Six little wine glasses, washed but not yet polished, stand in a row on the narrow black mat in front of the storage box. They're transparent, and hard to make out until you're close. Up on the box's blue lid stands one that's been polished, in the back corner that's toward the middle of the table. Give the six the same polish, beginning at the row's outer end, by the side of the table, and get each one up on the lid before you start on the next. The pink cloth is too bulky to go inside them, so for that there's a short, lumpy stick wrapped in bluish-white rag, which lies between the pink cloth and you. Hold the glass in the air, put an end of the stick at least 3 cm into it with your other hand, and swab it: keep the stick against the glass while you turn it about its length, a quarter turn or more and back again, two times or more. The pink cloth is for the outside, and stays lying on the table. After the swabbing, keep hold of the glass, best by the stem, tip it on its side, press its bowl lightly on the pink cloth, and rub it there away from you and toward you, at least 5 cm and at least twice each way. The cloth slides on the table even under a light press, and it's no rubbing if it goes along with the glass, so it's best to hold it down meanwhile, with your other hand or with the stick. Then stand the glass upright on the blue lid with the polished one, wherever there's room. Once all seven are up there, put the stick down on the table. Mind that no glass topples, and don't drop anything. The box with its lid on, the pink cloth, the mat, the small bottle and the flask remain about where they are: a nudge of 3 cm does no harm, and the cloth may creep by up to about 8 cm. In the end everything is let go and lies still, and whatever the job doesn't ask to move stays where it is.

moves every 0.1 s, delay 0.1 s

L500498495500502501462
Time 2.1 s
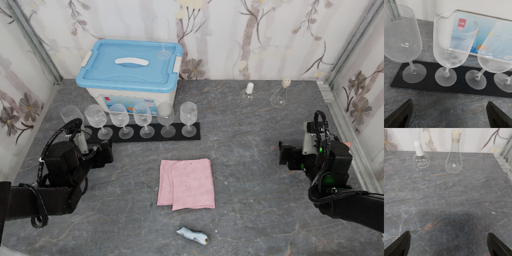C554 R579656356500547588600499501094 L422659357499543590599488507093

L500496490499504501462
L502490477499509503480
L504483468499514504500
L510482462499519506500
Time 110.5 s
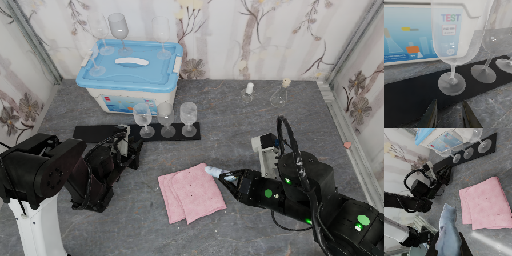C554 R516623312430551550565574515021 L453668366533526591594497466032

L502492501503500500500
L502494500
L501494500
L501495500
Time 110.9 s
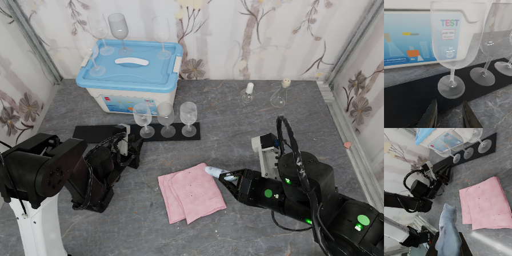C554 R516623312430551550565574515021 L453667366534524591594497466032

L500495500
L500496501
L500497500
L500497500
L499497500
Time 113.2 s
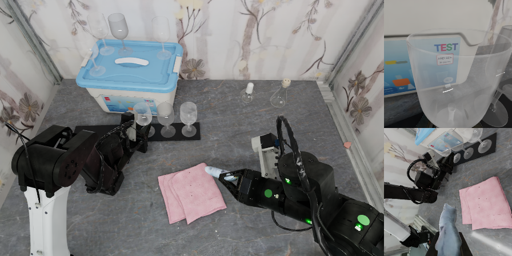C554 R516623312430551550565574515021 L458663380536513592593499464032

L501512501
L501511500
L501507500
L501503500
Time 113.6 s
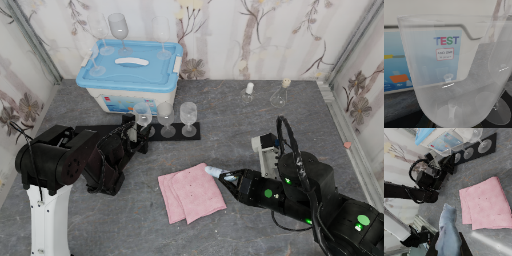C554 R516623312430551550565574515021 L458666380536515592593499464032

hold
hold
hold
hold
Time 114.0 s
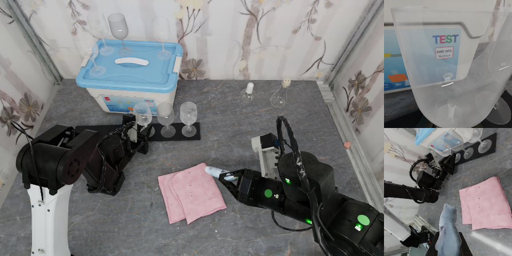C554 R516623312430551550565574515021 L459666380536515592593498463032

hold
L500501500500500501468
L500501500500499501468
L500501500500499500487
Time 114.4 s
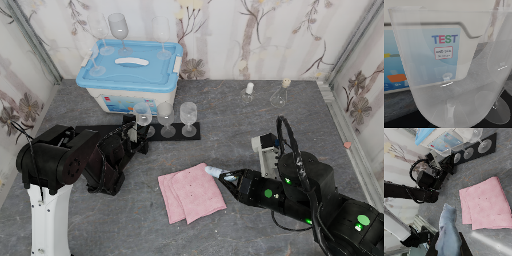C554 R516623312430551550565574515021 L459666380537514592593499463006

L499501500500499500495
L499501500500499500495
L499501500500499500495
L499496498
L499491497
L496480488498502503495
L494469479498504506495
L491464467497508511495
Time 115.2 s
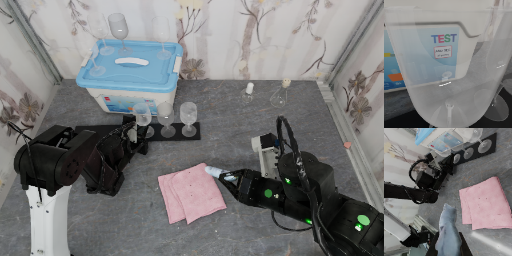C554 R516623312430551550565574515021 L458665377537519591593500462006

L491464462498512515495
L491477459496515519495
L494489458494517521495
R496502501 L500500459494519523495
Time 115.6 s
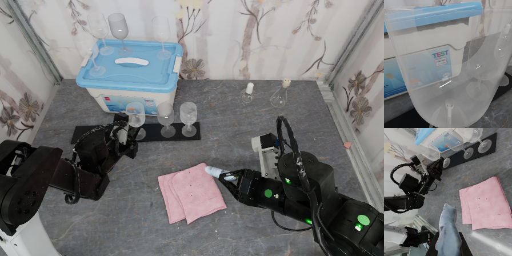C554 R516623312430551550565574515021 L455652367543524587587514453006

R491504502 L503505459494520524495
R481508504 L506510461495522525495
R474509507 L507511461495523525495
R470509510501502502490 L509513462496525527495
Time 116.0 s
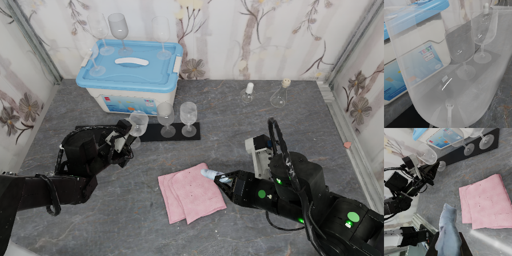C554 R511626311430554547567573516021 L455652357550538578572532438006

R469509512502503503490 L511514463497526528495
R469507513502504504490 L513512465499528528495
R468504514503504505490 L514509466500529528495
R468503514503504505490 L515507466501529528495
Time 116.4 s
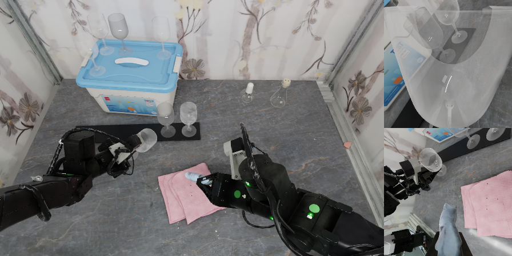C554 R502633313431556545568571516021 L457658348553555564544547423006

R467501514503504506490 L514505467501529527495
R472497513503504506490 L509504473501523521495
R478495511503504506490 L504502479501516516495
R487492509502504505490 L501500486500510510495
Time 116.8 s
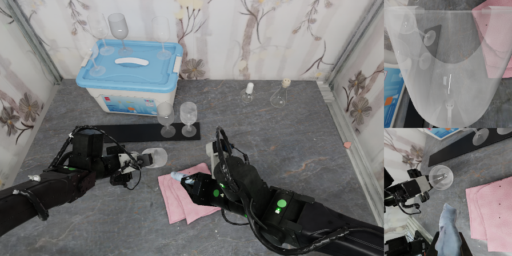C554 R493636316430555546568572517021 L461660340554567551512554417006

R493492507502504505490 L500496492501505505495
R497493505501504504490 L500492497501503502495
R498495504501503503490 L500490499
R499497503500503502490 L501489499
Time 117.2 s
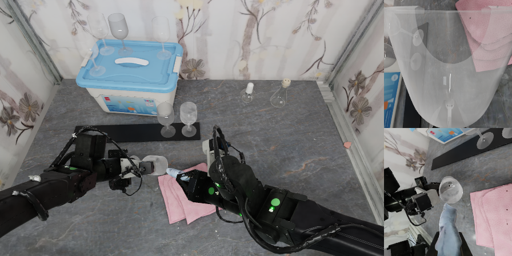C554 R492635317430553548566573517021 L460662338552571548505553416006

R499497502 L501489500
R499498502 L501490500
L501494500
L501498499
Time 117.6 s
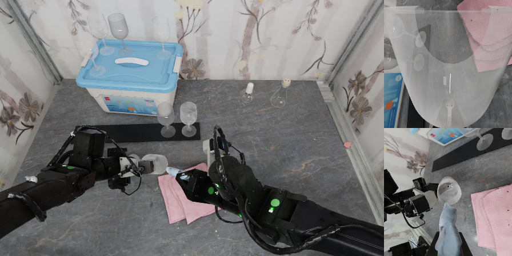C554 R491634317430552549565574515021 L460659338553570549505555417006

hold
hold
hold
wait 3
L507495498502502499495
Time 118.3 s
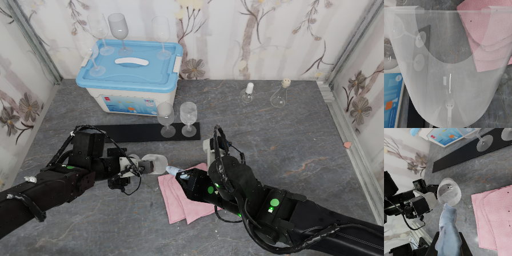C554 R491634318430551550565574515021 L460660338553570548505554416006

L512491496503504499495
L520485494505506498495
L525483493506508498495
R496503502 L525483494505508498495
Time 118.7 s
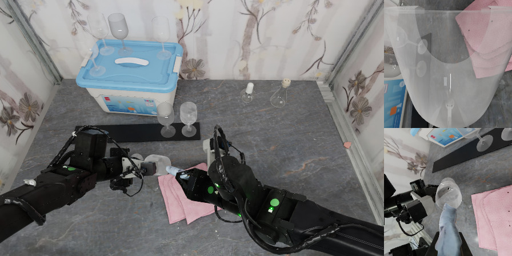C554 R491634318430551550565574515021 L466656336557567548500558418006

R493505504499500498490 L523484496505507498495
R492506507 L516487498504504498495
R493505509499501498490 L510491499503503499495
R502503513499503499490 L505495501
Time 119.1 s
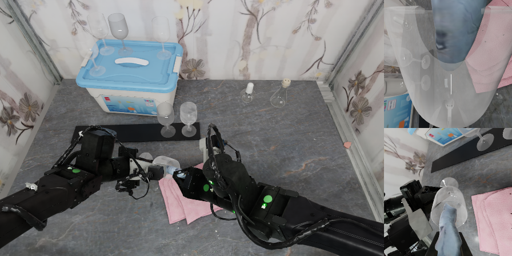C554 R489636319431553549566573514021 L471652334561565546495561421006

R509502519500505499490 L502497502
R514501521500507499490 L502498502
R515501522500507500490 L502498501
R512503515516493486490 L502498501
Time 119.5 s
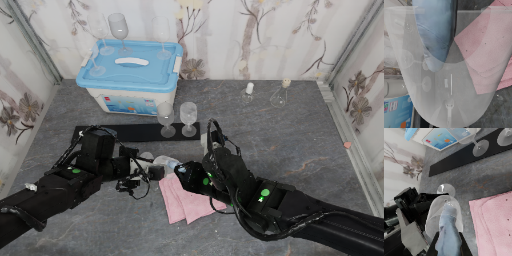C554 R490636324433553552567573512021 L472652334561564546495561421006

R513505513531480473490 L501499501
R514507514545470461490
R516507514552465455490
R517507515556463452490 L500502499
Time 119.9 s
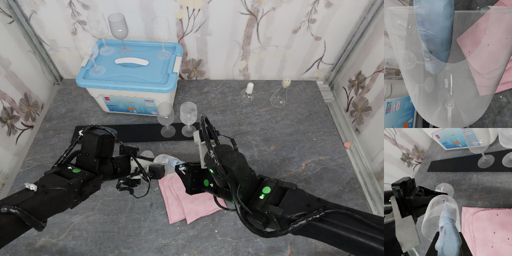C554 R491636324433553551574545550021 L472651335562563547496563422006

R517507516558462451490 L499503498
R517505517558462450490 L499503497
R517504518559462449490 L499504497
R516503518559462449490 L499504498
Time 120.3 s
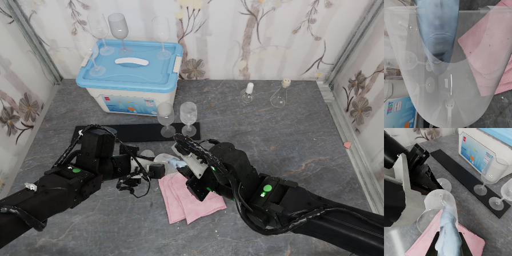C554 R491635325433553552549478584021 L472651335562563548496563422006

R516501519560462449490 L499504498
R515501518544474463490 L499503498
R514501517528487476490 L499503497
R513502514499509500490 L499503497
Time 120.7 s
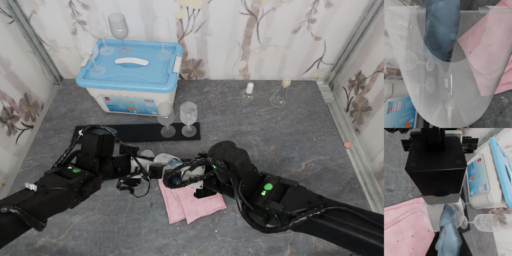C554 R491636326433552553504431573021 L472651335562563548496563422006

R513504512477526518490 L499503497
R512505510460538531490 L499503498
R512506508451545538490 L499502498
R511506507446548542490 L500502498
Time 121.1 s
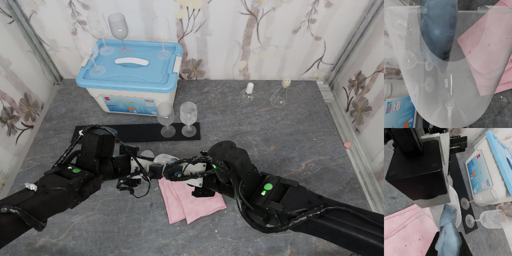C554 R491635326433552552532457584021 L472651335561563547496562422006

R510507506443550544490
R509506506442550544490
R508505506441551545490
R507503506441551545490
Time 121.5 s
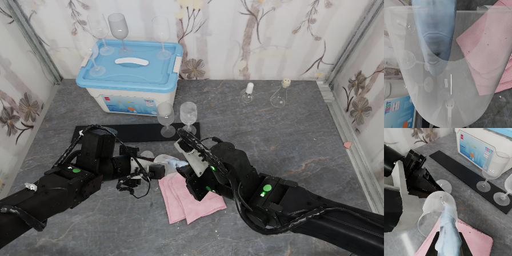C554 R491636325432553551569524568021 L472651335561564547496562422006

R506502507441550545490
R508502508457539532490
R509502509474527519490 L500499502
R511505510503505496490 L500498502
